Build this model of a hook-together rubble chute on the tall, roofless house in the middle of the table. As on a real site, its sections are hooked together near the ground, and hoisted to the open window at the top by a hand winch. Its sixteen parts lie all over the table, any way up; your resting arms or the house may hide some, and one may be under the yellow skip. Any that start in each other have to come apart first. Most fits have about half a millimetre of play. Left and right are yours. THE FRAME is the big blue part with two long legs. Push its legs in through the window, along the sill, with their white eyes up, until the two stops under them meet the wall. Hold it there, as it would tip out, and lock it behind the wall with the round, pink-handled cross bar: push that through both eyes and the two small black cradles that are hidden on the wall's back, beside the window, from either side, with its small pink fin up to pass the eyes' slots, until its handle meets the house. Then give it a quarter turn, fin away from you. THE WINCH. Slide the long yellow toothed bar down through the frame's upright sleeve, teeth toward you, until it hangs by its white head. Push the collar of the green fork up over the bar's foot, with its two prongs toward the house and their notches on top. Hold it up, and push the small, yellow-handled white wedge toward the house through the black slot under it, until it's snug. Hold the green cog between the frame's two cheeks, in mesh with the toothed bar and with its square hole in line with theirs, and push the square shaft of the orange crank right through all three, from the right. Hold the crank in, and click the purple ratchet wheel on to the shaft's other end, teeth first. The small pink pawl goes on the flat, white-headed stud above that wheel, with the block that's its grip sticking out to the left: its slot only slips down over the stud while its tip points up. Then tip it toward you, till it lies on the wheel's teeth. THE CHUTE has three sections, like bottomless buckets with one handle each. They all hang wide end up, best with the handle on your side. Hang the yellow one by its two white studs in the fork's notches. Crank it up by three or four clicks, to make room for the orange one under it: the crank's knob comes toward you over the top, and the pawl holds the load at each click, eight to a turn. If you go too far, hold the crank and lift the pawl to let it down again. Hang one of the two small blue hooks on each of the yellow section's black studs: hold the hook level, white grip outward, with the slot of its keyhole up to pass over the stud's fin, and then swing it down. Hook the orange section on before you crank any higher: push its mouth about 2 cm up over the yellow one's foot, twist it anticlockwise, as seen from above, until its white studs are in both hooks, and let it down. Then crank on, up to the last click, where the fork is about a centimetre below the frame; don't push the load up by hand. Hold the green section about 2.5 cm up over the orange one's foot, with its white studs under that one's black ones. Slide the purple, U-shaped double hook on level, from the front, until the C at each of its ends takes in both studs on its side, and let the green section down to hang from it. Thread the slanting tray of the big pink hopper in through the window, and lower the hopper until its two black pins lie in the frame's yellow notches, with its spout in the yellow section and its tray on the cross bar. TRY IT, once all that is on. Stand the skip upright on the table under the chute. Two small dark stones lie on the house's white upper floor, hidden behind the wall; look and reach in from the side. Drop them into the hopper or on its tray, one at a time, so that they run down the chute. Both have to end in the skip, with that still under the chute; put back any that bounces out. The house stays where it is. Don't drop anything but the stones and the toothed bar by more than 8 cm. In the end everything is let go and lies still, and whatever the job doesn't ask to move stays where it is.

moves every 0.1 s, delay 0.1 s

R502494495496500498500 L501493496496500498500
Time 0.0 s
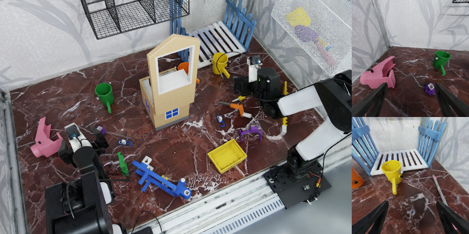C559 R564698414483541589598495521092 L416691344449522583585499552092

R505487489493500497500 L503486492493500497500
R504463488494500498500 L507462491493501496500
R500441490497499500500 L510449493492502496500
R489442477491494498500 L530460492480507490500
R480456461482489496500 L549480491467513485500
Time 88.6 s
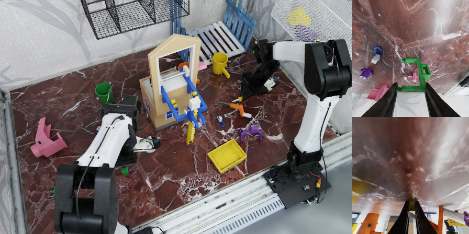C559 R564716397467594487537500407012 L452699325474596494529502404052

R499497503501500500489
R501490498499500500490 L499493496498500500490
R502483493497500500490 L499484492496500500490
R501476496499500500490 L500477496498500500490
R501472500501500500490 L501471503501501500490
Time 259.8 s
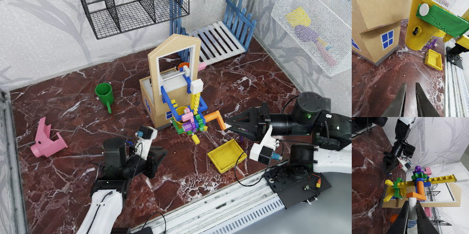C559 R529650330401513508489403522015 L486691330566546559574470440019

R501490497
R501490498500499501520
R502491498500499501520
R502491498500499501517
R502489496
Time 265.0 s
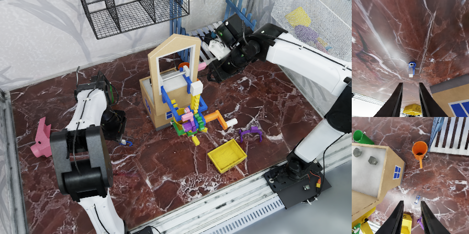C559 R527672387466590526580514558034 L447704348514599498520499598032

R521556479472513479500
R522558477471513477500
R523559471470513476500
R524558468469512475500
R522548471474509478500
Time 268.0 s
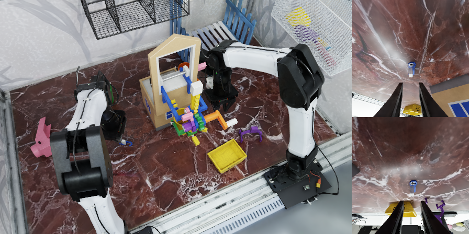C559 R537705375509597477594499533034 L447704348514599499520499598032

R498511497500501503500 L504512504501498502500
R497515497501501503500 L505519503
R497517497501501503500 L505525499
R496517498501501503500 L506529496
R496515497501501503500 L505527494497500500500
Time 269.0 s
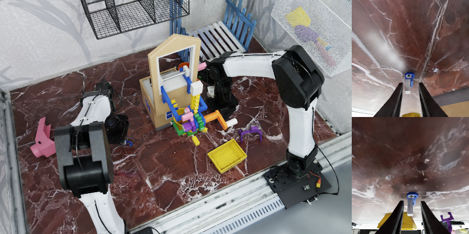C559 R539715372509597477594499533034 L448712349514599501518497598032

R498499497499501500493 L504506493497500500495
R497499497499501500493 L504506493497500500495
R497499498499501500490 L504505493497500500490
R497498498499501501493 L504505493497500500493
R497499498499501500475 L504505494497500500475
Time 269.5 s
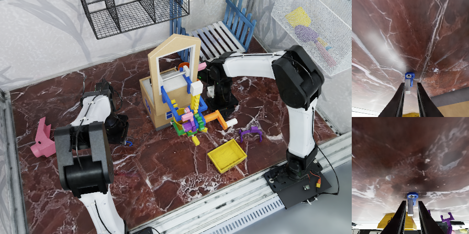C559 R539715372509597477594499534023 L448713349514599501518497598023

R498499499499501500479 L503504495497500501478
R498499499500501500492 L501503496498500501492
R499499500500500500492 L501503496498500501492
R500499500500500500492 L501503497498500501492
R503490498499500499492 L501495493497500500492
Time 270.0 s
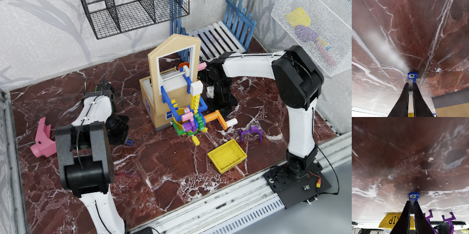C559 R538715371508597476594500533009 L449713349514599500517498598008

R505482495498500498492 L502487490495501500492
R503476498499500499492 L501479493497501500492
R500473501501500501492 L500472499500501501492
R499478501 L498474505
R500484500 L497478505503500501492
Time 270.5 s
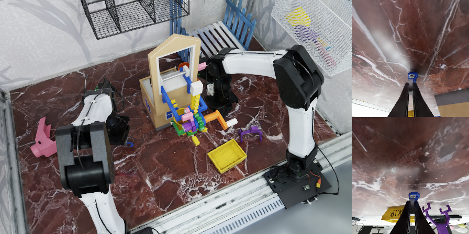C559 R538710371510596475594499533009 L450711347514599495518502598008

R501488499 L497482503
R501491499 L497484502503500501492
R500491500 L497484503503500501492
R500491501 L497484504504500501492
R500492501 L497485504504500501492
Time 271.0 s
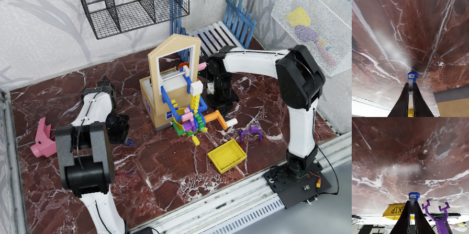C559 R538708371509596475594499533009 L450709347514599495518502598008

R500495500 L497489503503500501492
L498495501
hold
L500502500
L500502500
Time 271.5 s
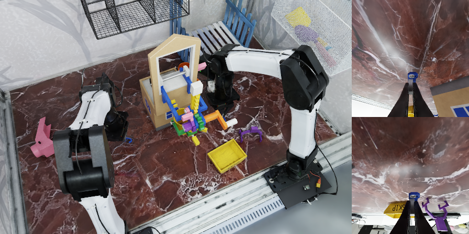C559 R538706371508597476594500533009 L449705348513599498518499598008

L500502500
hold
hold
L500502500
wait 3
R493501508505492506492 L506500512510503493492
R486502516511484513492 L512497525520505485492
R479499522517477520492 L517493531530508478492
R475494526522472525492 L519485534537509474492
R472490528524470526492 L520478534541511473492
R470489529526469527492 L522473534543513474492
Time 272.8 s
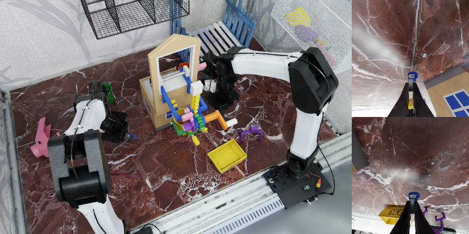C559 R535706374496599488586509551009 L452707352530594517520476595008

R471489528526470526492 L523471530543514475492
R472488527526471525492 L523469526543515476492
R472485526525472523492 L521466521542515478492
R473483527525474523492 L520464517541515479492
R475483525524475522492 L519463511539515481492
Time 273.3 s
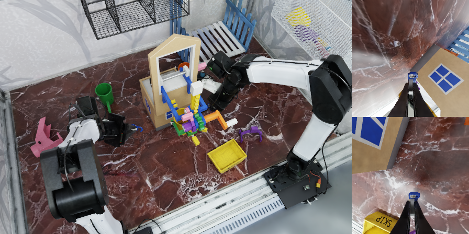C559 R529704378471596506560513579009 L459703357557569544517437576008

R476482523524477521492 L519463507538514483492
R476481522524477520492 L519462502537515484492
R476479521524478520492 L519461499536515486492
R478477520525478520492 L519460495534516486492
R479476519525478520492 L521461491533517487492
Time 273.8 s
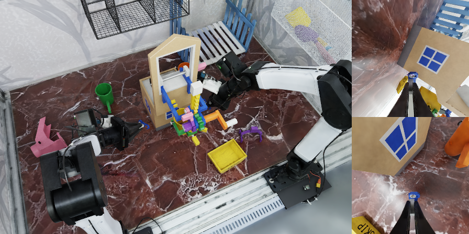C559 R525702381453587514538506592009 L465699356573543553511415552008

R479474518526478520492 L521462485531518487492
R479473518527478520492 L522464480530518488492
R481473515527478519492 L523466474528519489492
R483473513527479519492 L524468470527520491492
R484472511526480518492 L525468468524521494492
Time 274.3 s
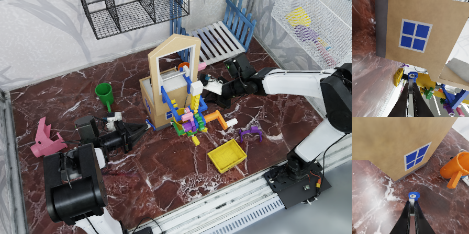C559 R522699384433572518513488598009 L472690351585515550503403523008

R485472509526481518492 L528467466522521496492
R486471507527481517492 L530466467519519498492
R488471504528481517492 L529466467517516499492
R490471501528482516492 L529471475514513500492
R491471498529482516492 L528479483512510500492
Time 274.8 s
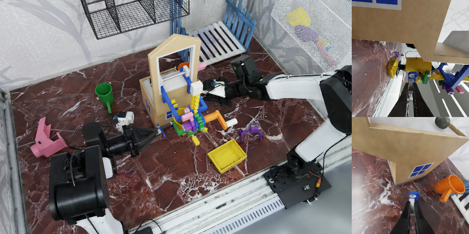C559 R520695383420558517496467594009 L482682341593503535500400507008

R491470496530482516492 L520486489509508500492
R492470494531481516492 L510491493507504500492
R493470493532482516492 L503496495505502500492
R494471491533482516492 L501498495504502501492
R495472489532482516492 L501499495504502501492
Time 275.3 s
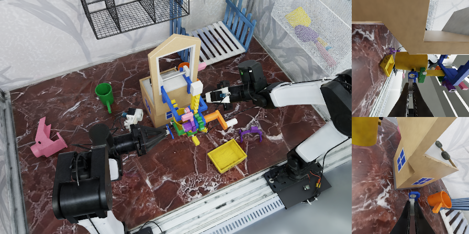C559 R519691379411543513484443581009 L488678339596500529500400502008

R496472489532483516492 L501499495504502501492
R497472489531484516492 L501498495504501501492
R498474488531485515492 L501497496504501501492
R498475487530486515492 L501497497504501501492
R499476487530486514492 L501496498504501501492
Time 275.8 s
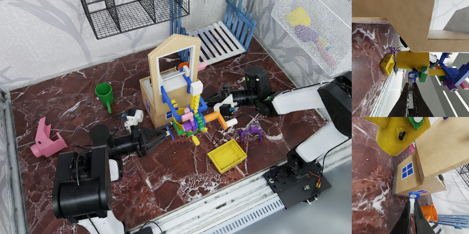C559 R519688373404528505480421558009 L488679339596501529500400501008

R499478486529486514492 L500497498
R500480485529487513492 L500498499
R500484485527487512492
R501487485525488512492
R501487486524489511492
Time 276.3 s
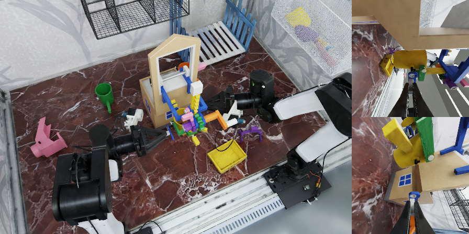C559 R519683366401515496484406532009 L488678338596500528501400498008

R501488485523490511492
R500485486524490512492
R499485488523491512492
R497485490520493512492
R494484491518495512492
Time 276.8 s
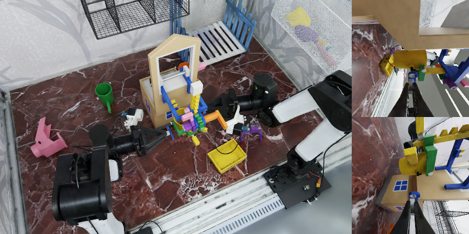C559 R520681362401507488492401510009 L488678338596500528501400498008

R487488489513495510492
R481492488509496507492
R485493492506498505492
R491492501505501505492
R496491509505503505492
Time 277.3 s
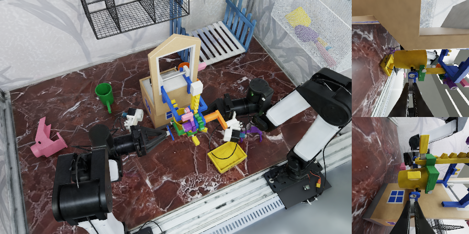C559 R515680355402502479498400501009 L488678338596500528501400498008

R497492509504503504492
R497493509504503504492
R497493508503503503492
R498494507503503503492
R499496505502502502492
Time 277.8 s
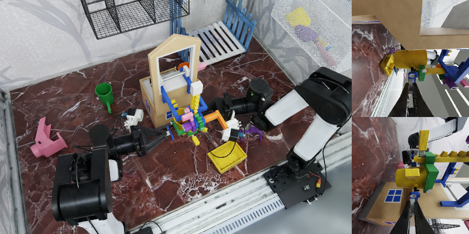C559 R514679356402501480500400498009 L488678338596501528501400498008

R500498503
hold
hold
hold
hold
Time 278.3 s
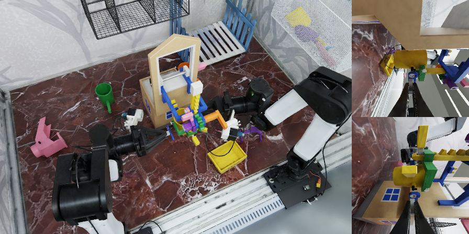C559 R514678357402499481501400497009 L488678338596501528501400498008

L503500501500501499492
L506500503500501498492
L505500503
L504501503
L502499502
L501500502
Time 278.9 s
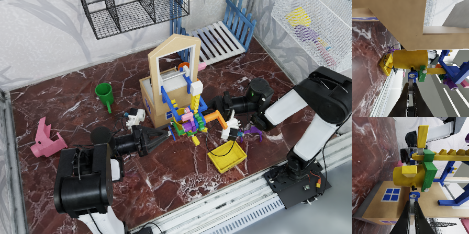C559 R514678357402499481501400497009 L489678338596499526500400499008

L501501502
L501502502
L501502502
L500502502
L500501502
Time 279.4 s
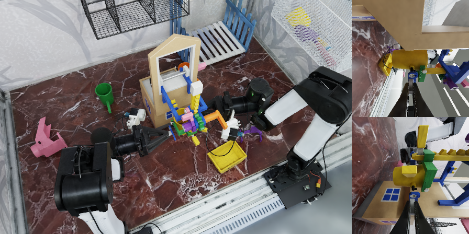C559 R514678357402499481501400496009 L489678338597499526499400498008

L500500502
L500499502
hold
hold
hold
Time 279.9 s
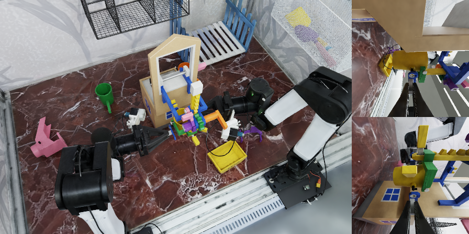C559 R514678357402499481501400497009 L489678338596499527499400498008

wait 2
L500500501501500500492
L501500502501499500492
L501501502
L502501502
L502501502
L502501502
L502502502
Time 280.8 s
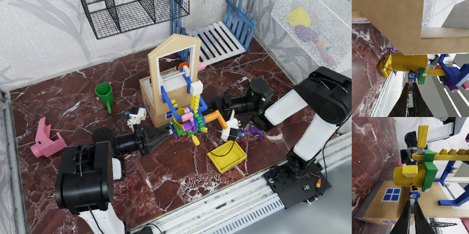C559 R514678357402500481501400497009 L490677339596498527499400497008

L502502502
L502502501
L503501501
L502501500
hold
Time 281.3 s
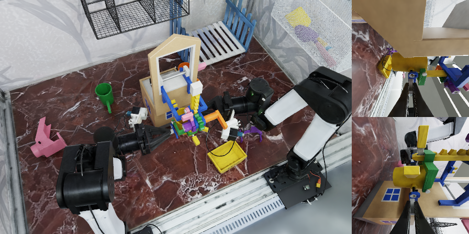C559 R514678357402500481501400497009 L491677339596498527499400498008

hold
hold
hold
hold
L500500500
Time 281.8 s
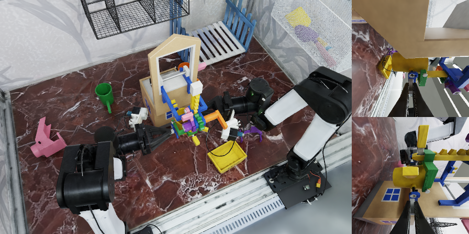C559 R514678357402500481501400497009 L491678340596499527499400498008

L501499501
L501499501
L502499501499500499492
L502499501
L502499502
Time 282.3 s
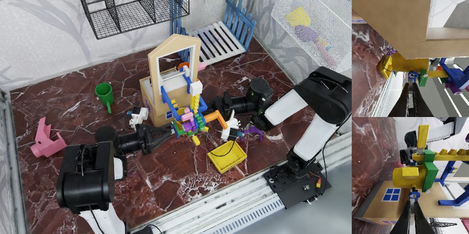C559 R514678357402500481501400497009 L492678340596499527499400497008

L502500501
hold
hold
hold
hold
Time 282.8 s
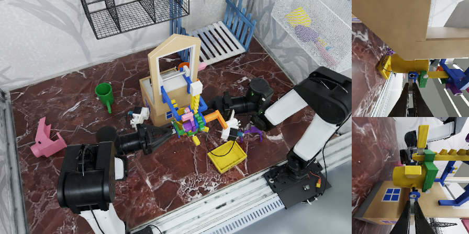C559 R514678357402500481501400497009 L492678340596498527499400497008

hold
hold
hold
hold
hold
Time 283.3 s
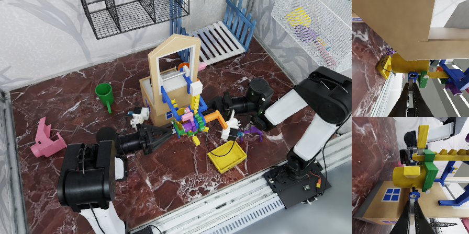C559 R514678357402500481501400497009 L492678340596498528498400498008

L501499501499500500492
L502499503498499499492
L503500502
L503501501497499499492
L502501500
hold
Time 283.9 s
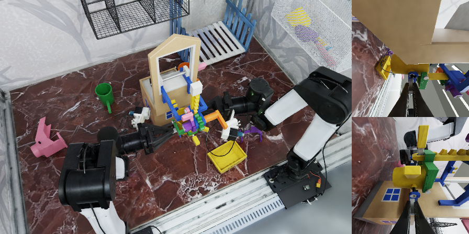C559 R514678357402500481501400497009 L493678340596498528498400500008

hold
hold
L500506499508502504492
L499510499517503509492
L499511500525503513492
